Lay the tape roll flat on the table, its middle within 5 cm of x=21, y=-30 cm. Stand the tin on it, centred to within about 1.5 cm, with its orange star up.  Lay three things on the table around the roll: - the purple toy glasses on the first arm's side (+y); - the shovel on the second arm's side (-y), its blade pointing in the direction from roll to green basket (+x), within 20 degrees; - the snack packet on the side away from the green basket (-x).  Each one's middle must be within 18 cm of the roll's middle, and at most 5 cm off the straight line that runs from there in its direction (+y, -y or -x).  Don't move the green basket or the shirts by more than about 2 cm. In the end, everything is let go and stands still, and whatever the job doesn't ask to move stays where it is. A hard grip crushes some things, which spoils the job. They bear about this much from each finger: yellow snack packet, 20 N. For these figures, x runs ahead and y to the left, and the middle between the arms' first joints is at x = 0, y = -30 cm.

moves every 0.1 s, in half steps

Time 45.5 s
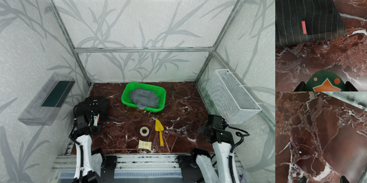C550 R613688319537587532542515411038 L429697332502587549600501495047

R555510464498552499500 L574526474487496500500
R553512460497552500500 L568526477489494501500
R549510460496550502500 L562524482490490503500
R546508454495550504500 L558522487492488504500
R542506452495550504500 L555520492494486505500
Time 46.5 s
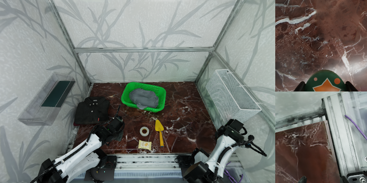C550 R629690301542591500476510403038 L464702324510592537597499477047

R516506444496546512500 L571486520516488499500
R510508445497546513500 L573486516516490499500
R506510446499546514500 L575490515516490499500
R502512446501546516500 L577492512514492501500
R499514446501546516500 L577492512513494500500
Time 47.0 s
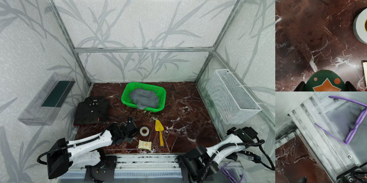C550 R633691287530594483441504419038 L483702321510592537596500471047

R497520445502546514500 L578490510514494498500
R496524444503546512500 L578492510514496498500
R495518464504530508500 L550494514513494500500
R499524469502526507500 L544498519513494500500
R500532470502524507500 L540502521514494501500
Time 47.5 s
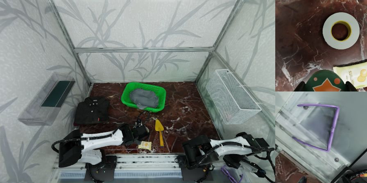C550 R633694276517596478422500438038 L497702319513592537595499469047

R503536464502528507500 L544504522513496503500
R500532474504518505500 L532502520512496501500
R499534484502510504500 L522504527512496501500
R500534487502506504500 L517508531512496501500
R499538489502506504500 L514512531513496503500
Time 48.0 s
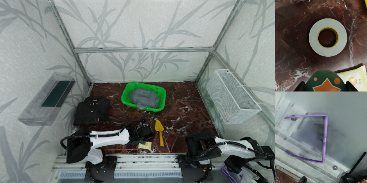C550 R634698271513596477414499449038 L504703320513592537595499468047

R499536489501504506500 L514510531513496503500
R499532492 L512506530512498501500
R499530492502500504500 L511506531513498503500
R497532490502502504500 L511508531512498504500
R495532491 L508508532512498504500
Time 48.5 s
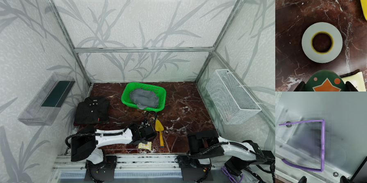C550 R635701268512596476412499453038 L507706321514592537594499467047

R494528495 L504504531512498504500
R493522499 L498500526510496503500
R493518502501496506500 L496500525510496503500
R492518504501496506500 L494500524510496503500
R490518503501496506500 L494500524509496505500
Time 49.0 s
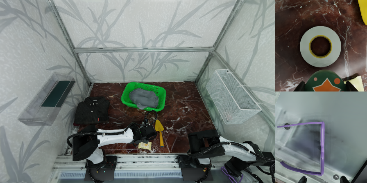C550 R635702268511597477412499453038 L508706323514591538595499468047

R490516503501496506500 L492500519509498505500
R493514502 L495500514508498503500
R496508502 L497500508
R499504502
hold
